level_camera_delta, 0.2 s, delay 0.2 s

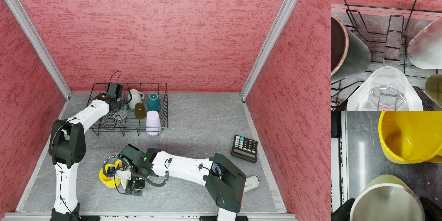R -141 790 258, -42 91 0, -2 0 100, 98. L -259 786 658, -9 80 59, 99 3 12, 69. Camera 879, 1 78 63, 100 -1 0

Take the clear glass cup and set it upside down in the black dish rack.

R502507499498500500501 L499509498499498498459
